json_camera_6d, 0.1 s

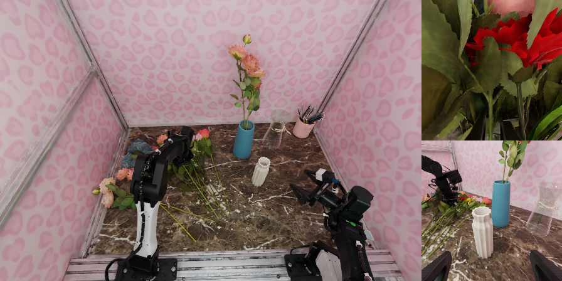R 341 147 743, -63 -53 56, 77 -50 40, 91. L -149 112 1002, -15 44 89, 83 -43 35, 17. Camera 876, -1 -63 -77
{"right": {"position": [0.341, 0.147, 0.743], "rotation": [-0.065, -0.687, -0.724, 0.771, -0.495, 0.401], "gripper": 0.091}, "left": {"position": [-0.149, 0.112, 1.002], "rotation": [-0.537, -0.790, 0.296, 0.830, -0.432, 0.353], "gripper": 0.017}}

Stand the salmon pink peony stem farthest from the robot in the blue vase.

{"right": {"position": [0.341, 0.147, 0.743], "rotation": [-0.065, -0.686, -0.725, 0.769, -0.497, 0.401], "gripper": 0.092}, "left": {"position": [-0.149, 0.112, 1.002], "rotation": [-0.537, -0.790, 0.296, 0.830, -0.432, 0.353], "gripper": 0.000}}
